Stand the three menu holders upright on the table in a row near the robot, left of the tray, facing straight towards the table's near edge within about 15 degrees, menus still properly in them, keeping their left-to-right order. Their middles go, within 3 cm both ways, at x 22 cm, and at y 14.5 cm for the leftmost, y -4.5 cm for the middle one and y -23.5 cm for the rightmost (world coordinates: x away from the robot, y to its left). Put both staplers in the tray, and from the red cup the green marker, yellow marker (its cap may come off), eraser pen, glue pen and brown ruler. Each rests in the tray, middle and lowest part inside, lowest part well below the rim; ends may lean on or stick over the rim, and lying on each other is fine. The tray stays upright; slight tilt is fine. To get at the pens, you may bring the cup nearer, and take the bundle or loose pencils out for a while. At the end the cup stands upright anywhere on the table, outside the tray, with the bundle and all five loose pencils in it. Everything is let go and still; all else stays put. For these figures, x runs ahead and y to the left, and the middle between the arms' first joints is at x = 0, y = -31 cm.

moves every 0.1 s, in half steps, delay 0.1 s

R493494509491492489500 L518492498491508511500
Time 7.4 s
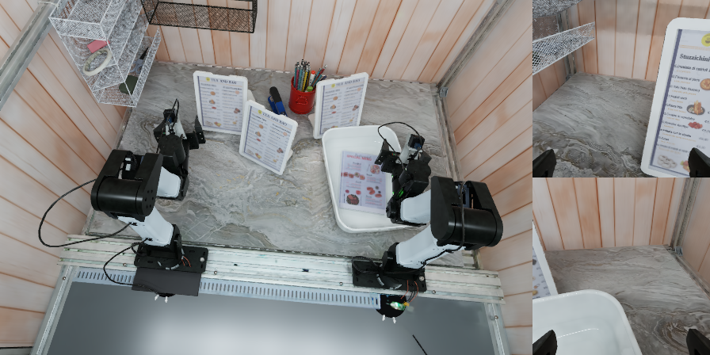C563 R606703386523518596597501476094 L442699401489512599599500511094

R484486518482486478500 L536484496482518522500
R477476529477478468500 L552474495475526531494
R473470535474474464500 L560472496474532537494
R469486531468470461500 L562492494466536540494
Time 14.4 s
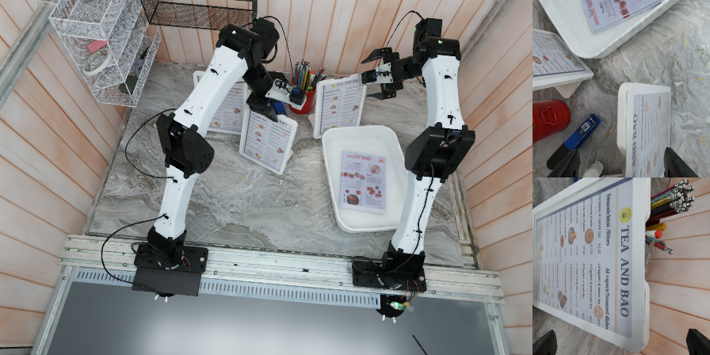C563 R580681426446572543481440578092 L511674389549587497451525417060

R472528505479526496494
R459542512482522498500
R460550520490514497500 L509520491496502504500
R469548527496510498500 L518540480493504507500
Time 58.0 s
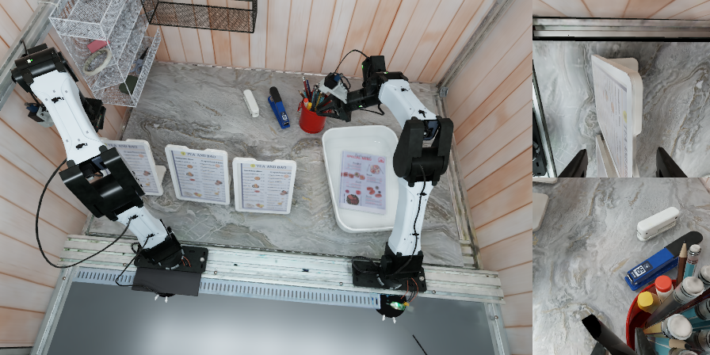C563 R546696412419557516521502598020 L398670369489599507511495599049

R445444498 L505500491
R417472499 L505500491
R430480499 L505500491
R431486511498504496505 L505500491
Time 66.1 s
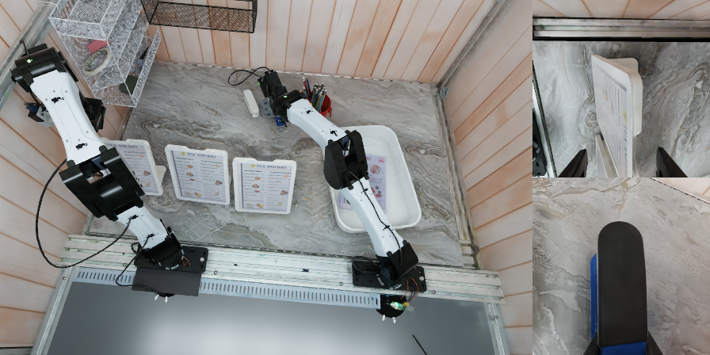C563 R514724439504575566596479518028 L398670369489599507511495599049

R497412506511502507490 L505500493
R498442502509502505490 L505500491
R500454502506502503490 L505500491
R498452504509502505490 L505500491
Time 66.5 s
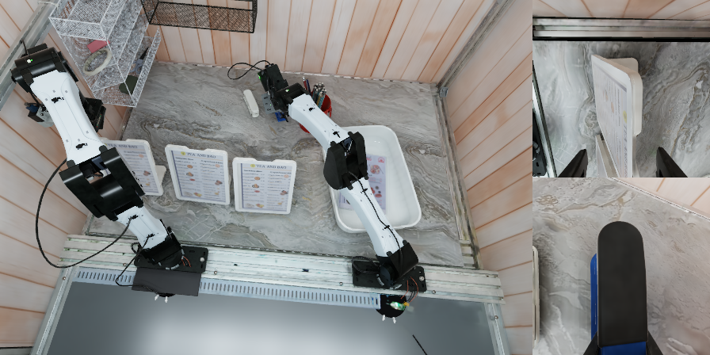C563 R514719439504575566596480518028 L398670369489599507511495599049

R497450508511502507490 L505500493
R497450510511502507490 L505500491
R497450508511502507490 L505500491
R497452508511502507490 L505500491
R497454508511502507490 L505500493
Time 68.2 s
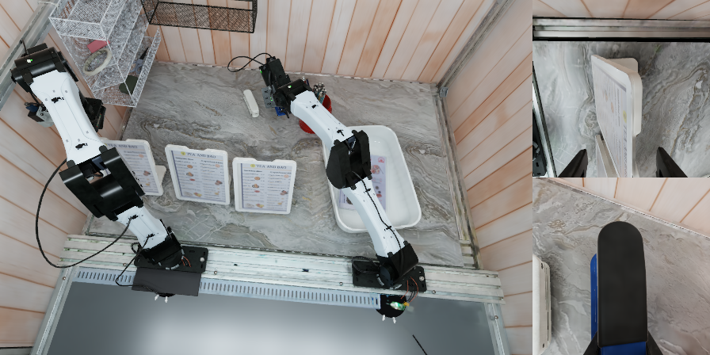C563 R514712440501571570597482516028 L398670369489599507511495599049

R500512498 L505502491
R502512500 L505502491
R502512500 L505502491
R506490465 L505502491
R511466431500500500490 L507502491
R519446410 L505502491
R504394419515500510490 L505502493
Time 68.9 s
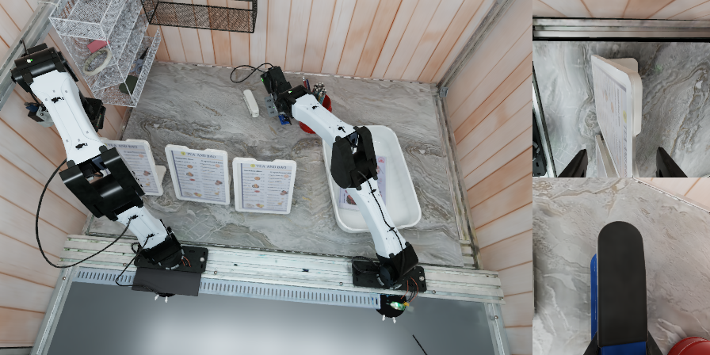C563 R520720429508578562595476519028 L398670369489599507511495599049

R487366437524500518490 L505502491
R486388459524502518490 L505502491
R499418452515504512490 L505502491
R514448440509506507490 L505502491
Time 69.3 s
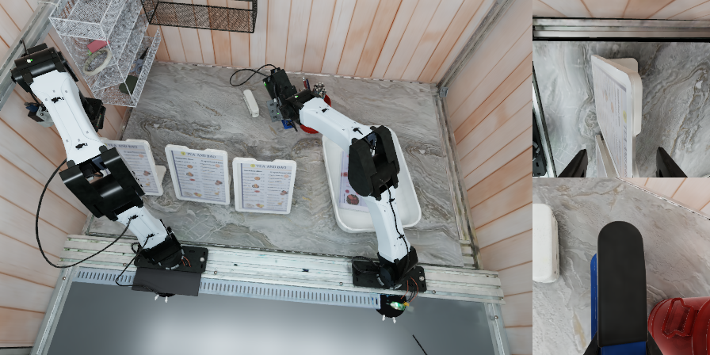C563 R518705422503573568596480518028 L398670369489599507511495599049

R524458419502508504490 L507502493
R515456436505506506490 L505502491
R520448438505508508490 L505502491
R531452432505510508490 L505502491
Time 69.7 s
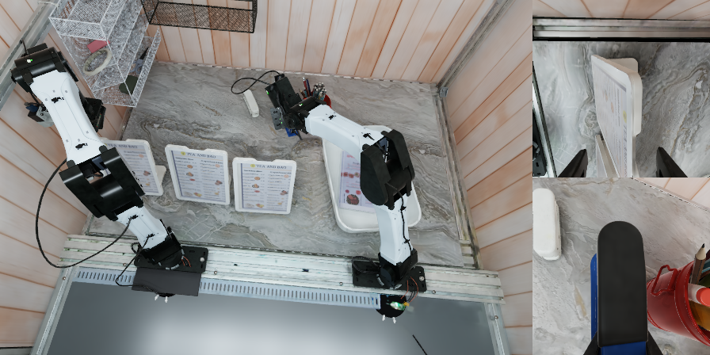C563 R521701411504573568596479516028 L398670369489599507511495599049

R544462417500514504490 L507502493
R533468434500512504490 L505502491
R538476438500512504490 L505502491
R552490436498512502490 L505502491
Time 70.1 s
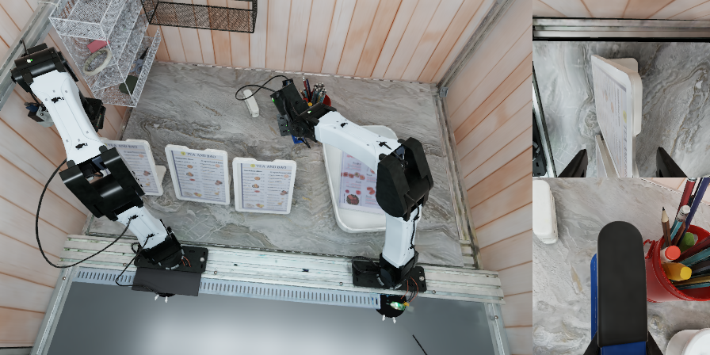C563 R526697402506573568597481512028 L398670369489599507511495599049

R569502425496514498490 L505502493
R553496444498512500490 L505502491
R558496454500512502490 L505502491
R568504457502510502490 L505502491
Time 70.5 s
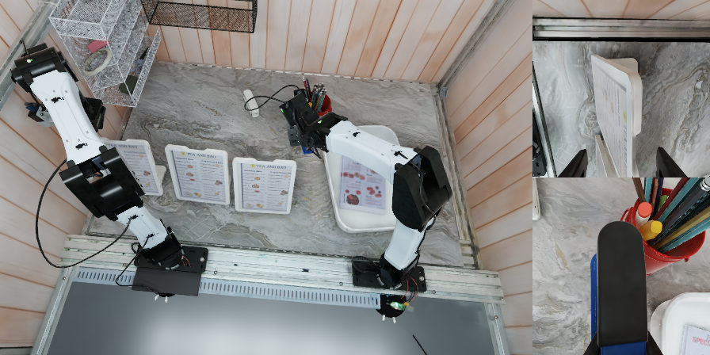C563 R534698393510575565598480509028 L398670369489599507511495599049

R583516449500510500490 L505502491
R567506465502508502490 L505502491
R562504477504506504490 L505502493
R562510479507502505490 L505500493
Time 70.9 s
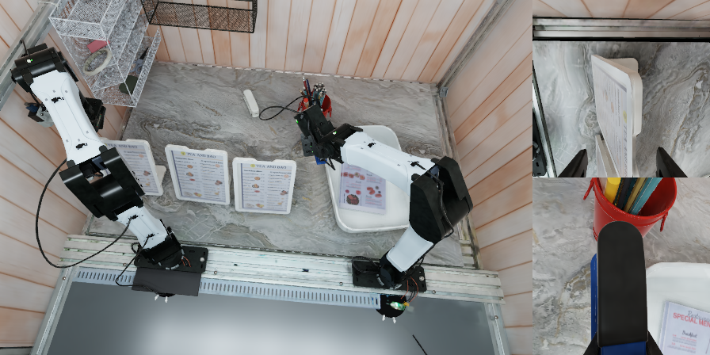C563 R545701387514576564598478505028 L398670369489599507511495599049

R576520472 L505500493
R558516476 L505500491
R550514483502496504490 L505500491
R550516483505494506490 L505500491
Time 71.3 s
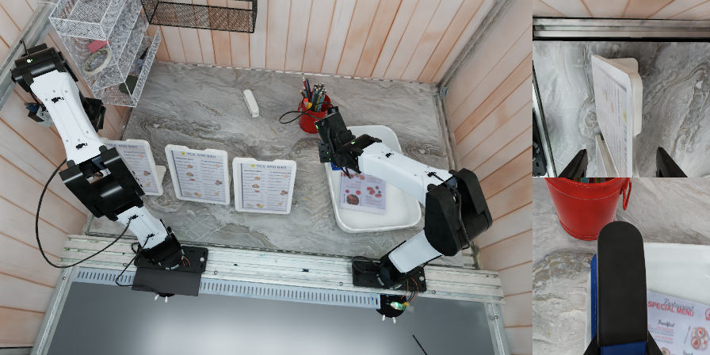C563 R557705384516576563597478502028 L398670369489599507511495599049

R564526475503494506490 L505500493
R550520479501496506490 L505500491
R541530486503494506490 L505502491
R531538489505492506490 L505500491
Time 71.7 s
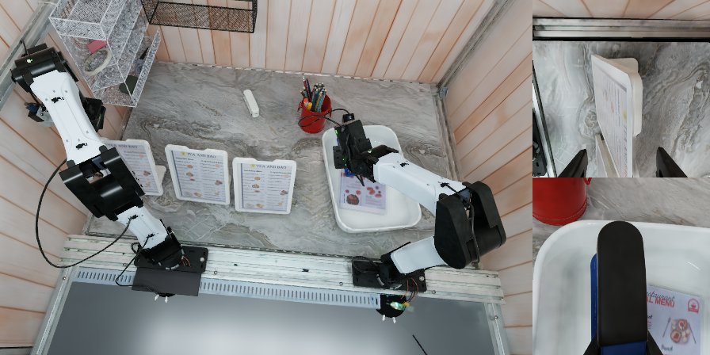C563 R568709381517576563598478500027 L398670369489599507511495599049

R533548485503490506490 L505500493
R521548488503492506490 L505500491
R502538498507492507490 L505502491
R490530503509492507490 L505502491
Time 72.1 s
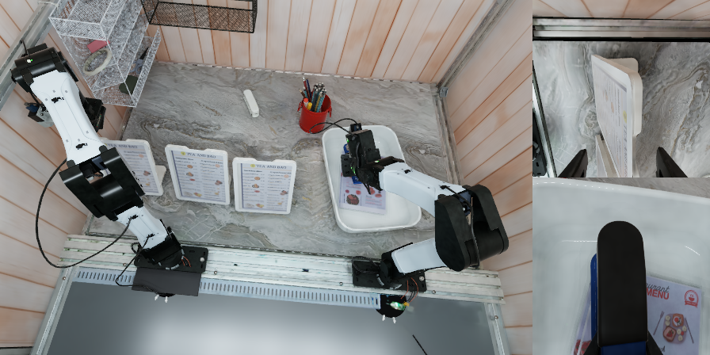C563 R575717378517577562597478501027 L398670369489599507511495599049

R486530503507494507490 L505502493
R490530501503496506490 L505502491
R492530497501496506490 L505502491
R493530495500496504490 L505502491
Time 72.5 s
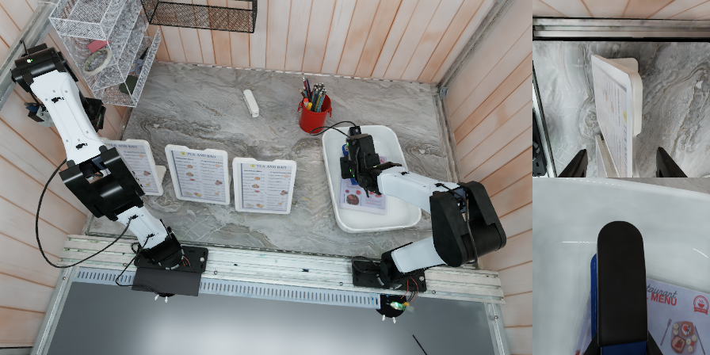C563 R574720379515575565598479502027 L398670369489599507511495599049

R493532493498496504490 L505502493
R493534493498496504490 L505502493
R493532491498496504490 L505500491
R493528491498496504490 L505500491
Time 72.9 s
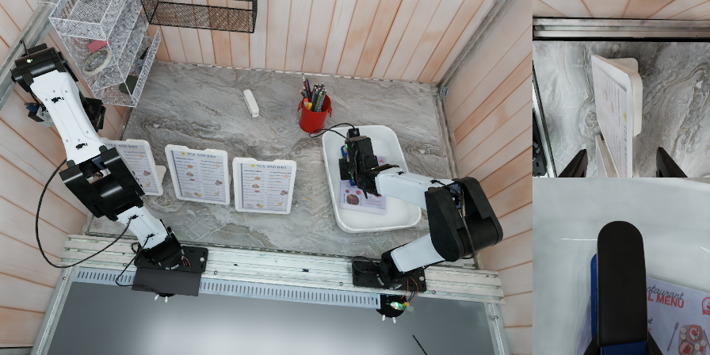C563 R574723379515575565598479502027 L398670369489599507511495599049

R493522491498496504490 L505502491
R493518491498496504490 L505502493
R495516490498496504515 L505500491
R495518488496496504515 L505502491
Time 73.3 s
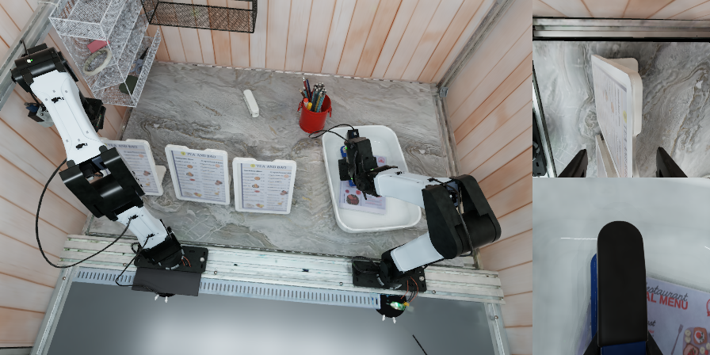C563 R573723380515574565598479502028 L398670369489599507511495599049

R495518486496496504514 L505502491
R496524480492496503500 L505502493
R498526478490496501500 L505502491
R500522480492496501500 L505502491
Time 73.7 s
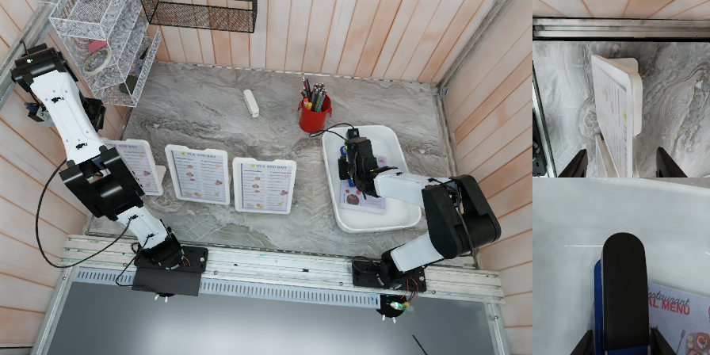C563 R573724380513573567598481502041 L398670369489599507511495599049

R499514488494498501500 L505502491
R501510492 L505500493
R500504498 L505500493
R502504498 L505500493
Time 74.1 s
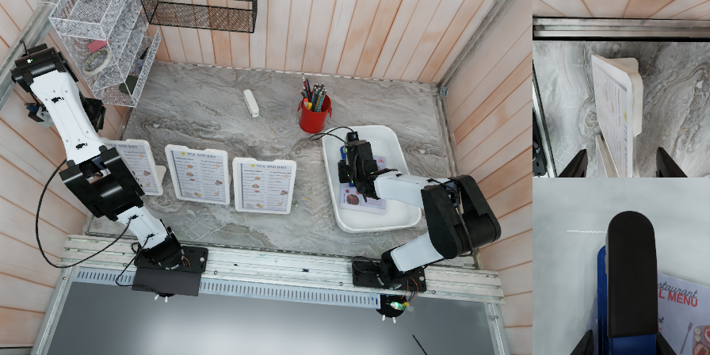C563 R572725379512575566598481504041 L398670369489599507511495599049

L505500491
R502502498 L505500491
L505500491
L505500491
L505500493
L505500493
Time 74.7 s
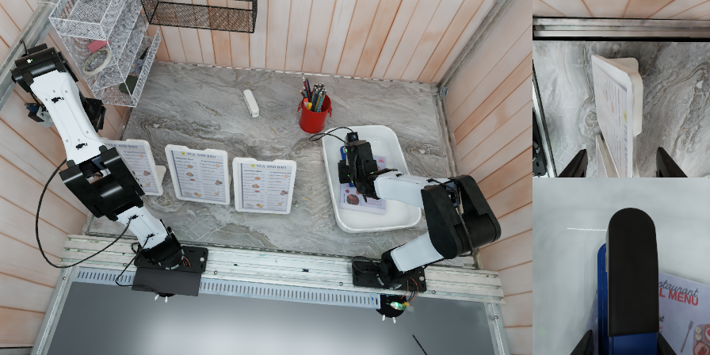C563 R573725378512575565598481504041 L398670369489599507511495599049

L505500491
L503500492
L505500491
L505500493
L505500493
L505500491
L505500491
L505500491
L505500493
L505500493
L505500491
L505500491
L505500491
L505500493
L505500491
R500474498 L529500509498508502500
R499448494 L553498527501516506500
R500434496 L560496534501520508500
R498420498 L564496534501518510500
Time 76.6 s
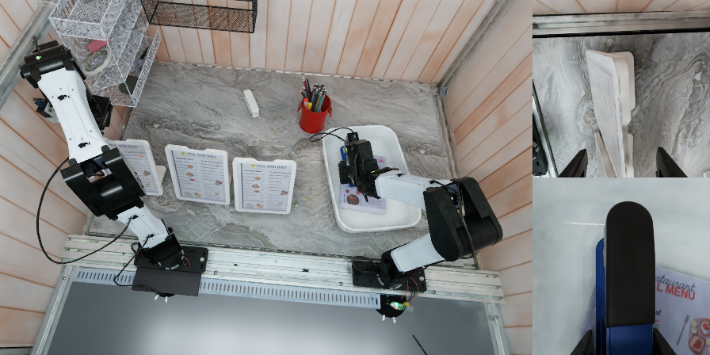C563 R573723377512576564598480504041 L403670372489599507518495598049

R497428492 L562496532503516512500
R498434484 L566496535503518514500
R499452486 L545496525505512512500
R499470490 L541500530507510511500
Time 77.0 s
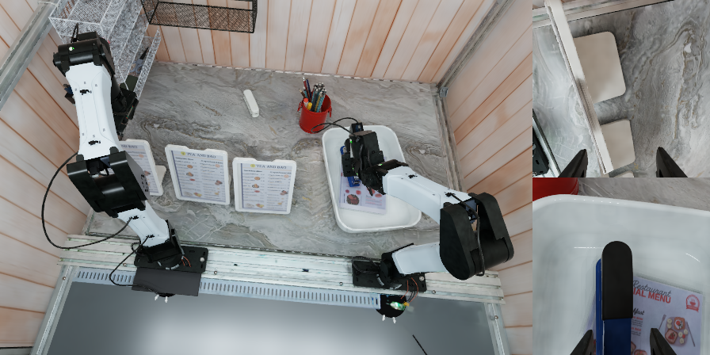C563 R573711378512575565598481504041 L418670378487599509534496594049

R499486492 L544502540509512513500
R497490494 L560504552512518515500
R496486498 L543506546511514511500
R494484501 L536512557515512510500
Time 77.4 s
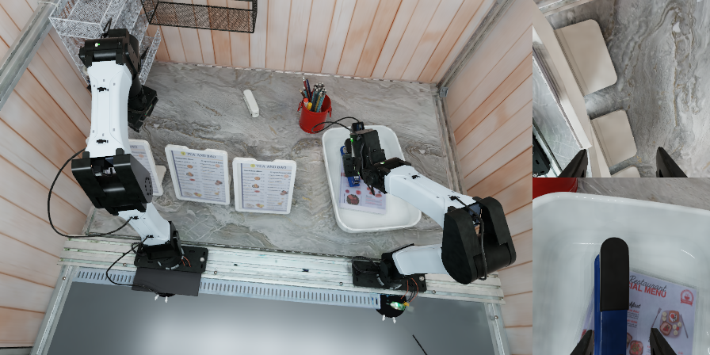C563 R573712376513576563598480504041 L428670380485598510544498590049

R494482503 L537520569517514512500
R496484504 L553526585519518512500
R498490504 L541522586521514510500
L536524599527512509505
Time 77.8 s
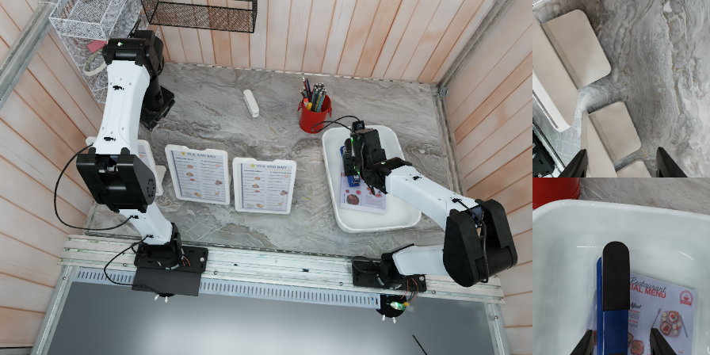C563 R573710377512575565598481504041 L437673381483598508553503585049

L542524612533516509505
L555528625537520510500
L546524618537516506500
L547526620539516506500
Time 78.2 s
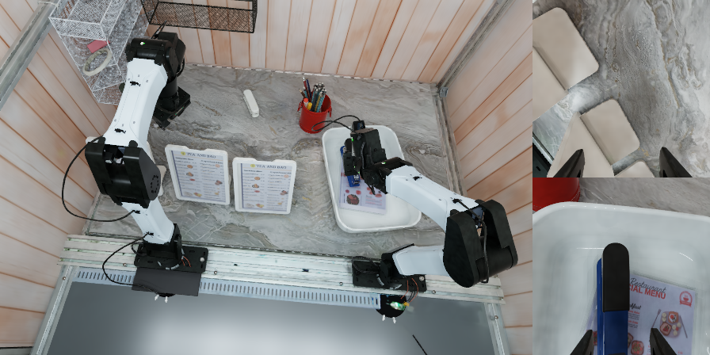C563 R573710377512575565598481503041 L444677386480597510561504579054

L551526623539518504500
L564530632541522506500
L555526621538520502500
L555524623540520502500
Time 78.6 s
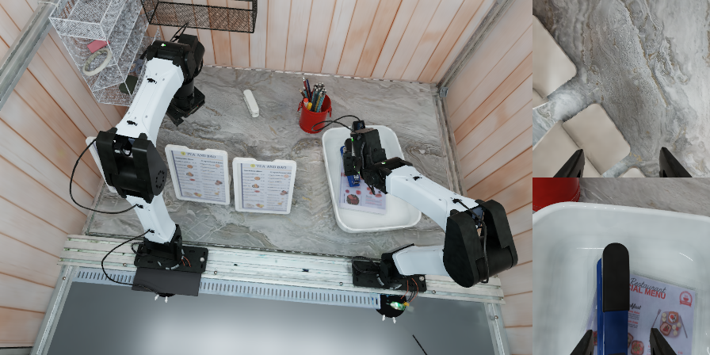C563 R573710377512575565598481503041 L452682393479597515569504573054

L557524625540522502500
L568532634541526504500
L561526620538520502500
L561522624540520500500
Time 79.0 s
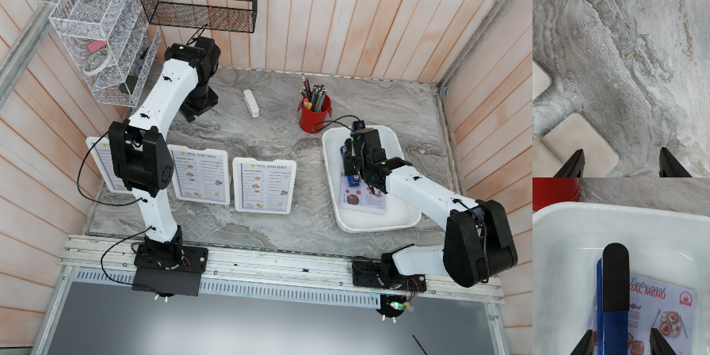C563 R573710377512575565598481503041 L459688399479596519576504565054

L563516626542522500500
L576522635542526500500
L565514624542520498500
L567512626542520498500
